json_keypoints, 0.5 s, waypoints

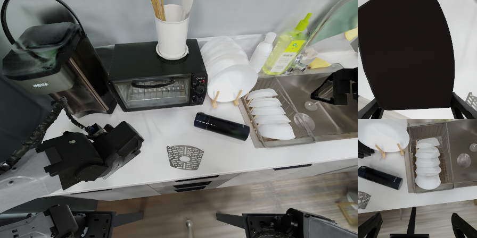R 272 -355 310, 47 0 -88, -1 -100 -1, 93. L 205 193 81, 38 14 -91, 62 -77 14, 86. Camera 54 -5 563, 52 1 -85, 1 -100 -1
{"right": {"points": [214.7, -355.5, 415.2, 272.0, -298.5, 310.0, 271.3, -411.7, 309.2]}, "left": {"points": [158.7, 175.8, 190.5, 237.4, 151.8, 88.3, 171.9, 233.9, 73.6]}}

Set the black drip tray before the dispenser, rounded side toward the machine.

{"left": {"points": [183.2, 234.9, 185.6, 259.5, 249.1, 80.5, 167.0, 293.1, 69.8]}}
